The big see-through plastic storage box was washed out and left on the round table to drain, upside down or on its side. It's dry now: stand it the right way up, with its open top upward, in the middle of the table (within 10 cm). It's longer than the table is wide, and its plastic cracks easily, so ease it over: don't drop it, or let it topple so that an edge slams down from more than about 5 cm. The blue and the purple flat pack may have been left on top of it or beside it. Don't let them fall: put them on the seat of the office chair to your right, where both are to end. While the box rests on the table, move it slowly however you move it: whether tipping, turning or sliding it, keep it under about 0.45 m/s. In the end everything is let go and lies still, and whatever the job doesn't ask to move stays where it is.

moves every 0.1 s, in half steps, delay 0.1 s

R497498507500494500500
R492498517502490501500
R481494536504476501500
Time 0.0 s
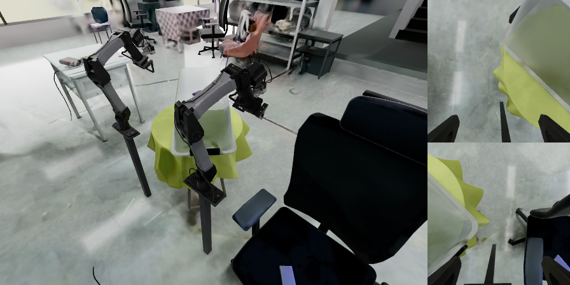C540 R544629447533587537574500433092 L396636577535587535573498431092

R469490557506462502500
R456484573510450503500
R451478579513446503500
R444476576514444501500
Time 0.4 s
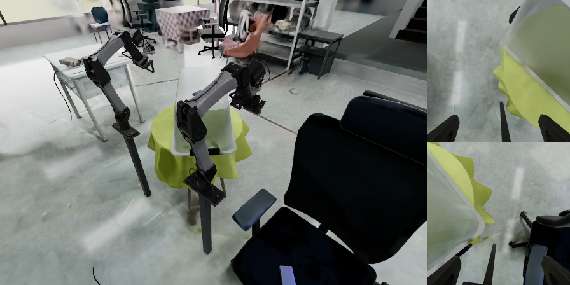C540 R541630454525587542584502445092 L396636577535587535573498431092

R440478575514442501500
R438478573513440503500
R437478575515440504500
R434480572515440504500
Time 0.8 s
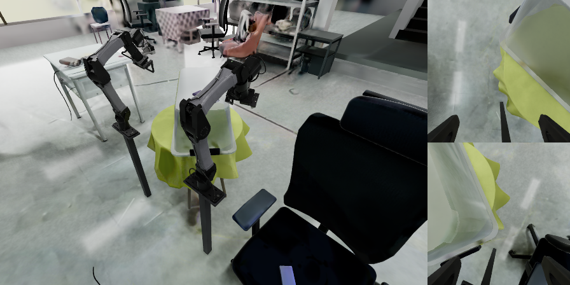C540 R534628466512585552595505469092 L396636577535587535573498431092

R427482567515440504500
R427480565515440504500
R427480565515442504500
R426484563515440504500
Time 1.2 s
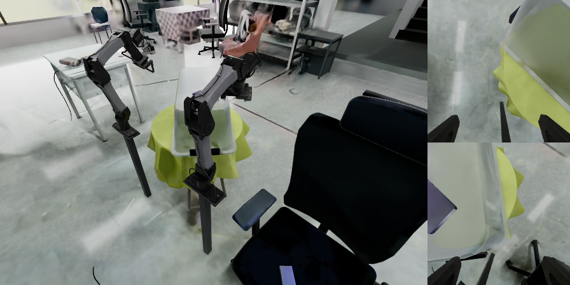C540 R525626477497582557600506497092 L396636577535587535573498431092

R423488561515440504500
R421490557515440504500
R421490557515440504500
R419492555516440505500
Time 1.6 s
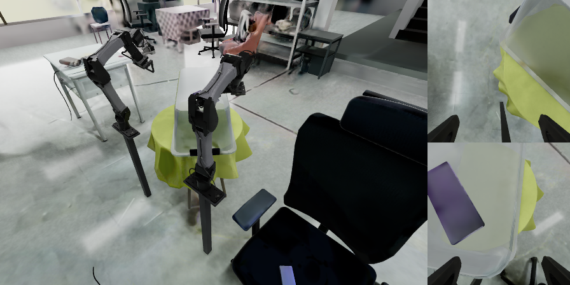C540 R513626489478579557596506528092 L396636577535587535573498431092

R422494552515442507500
R438494535512456507500
R443492529512462504500
R447492524511466506500
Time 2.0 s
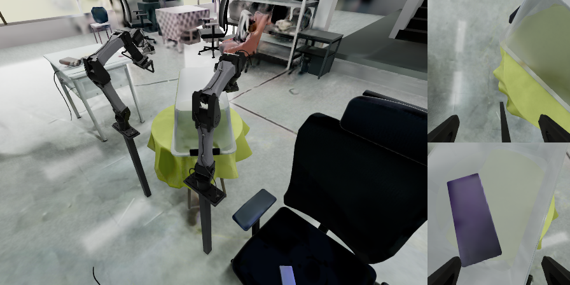C540 R506628496466577554588506547092 L396636577535587535573498431092

R446492526511466506500
R451494525509468508500
R462494515508476506500
R466490511508478506500
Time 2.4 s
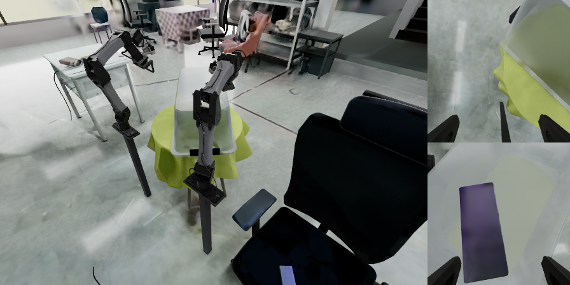C540 R500628500459575552581504558092 L396636577535587535573498431092

R467488509508480506500
R466490511507480508500
R466494511505480509500
R467496509504482508500
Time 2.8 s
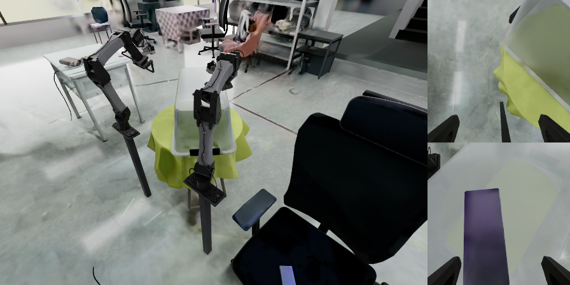C540 R497628501456574551577503563092 L396636577535587535573498431092

R468494508504482508500
R471490505505486507500
R476490501504488508500
R478490498504490508500
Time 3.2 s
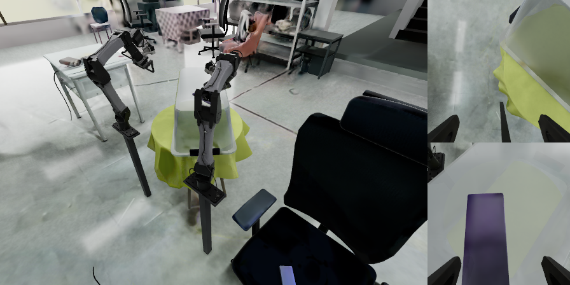C540 R495629503454574549575502567092 L396636577535587535573498431092

R480490499504492508500
R481490498502492507500
R483492499501492508500
R483492499502494507500
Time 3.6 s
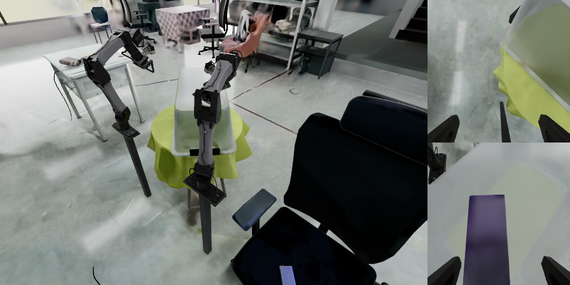C540 R494628503452573549573502568092 L396636577535587535573498431092

R487496497501496506500
R491500495
R497502495
R499504494
